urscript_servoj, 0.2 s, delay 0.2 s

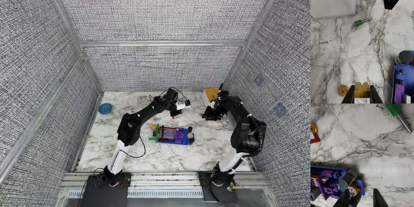R joints -9 102 83 -64 -22 9, 360 -296 133, 16 36 -92, -26 -88 -39, 32. L joints -41 129 116 -38 22 40, 399 -124 156, 19 -66 -72, -98 -9 -18, 19. Camera -138 52 897, 64 0 -77, 0 -100 -1
servoj([-0.1532, 1.7862, 1.4517, -1.1210, -0.3907, 0.1589]) # right
rq_move(169) # right
servoj([-0.7107, 2.2555, 2.0202, -0.6551, 0.3807, 0.7013]) # left
rq_move(203) # left

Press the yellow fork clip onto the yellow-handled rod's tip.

servoj([-0.2457, 1.5017, 1.1449, -0.9608, -0.0549, -0.2562]) # right
rq_move(167) # right
servoj([-0.8465, 2.5261, 2.4548, -1.1748, 0.3692, 0.7586]) # left
rq_move(211) # left
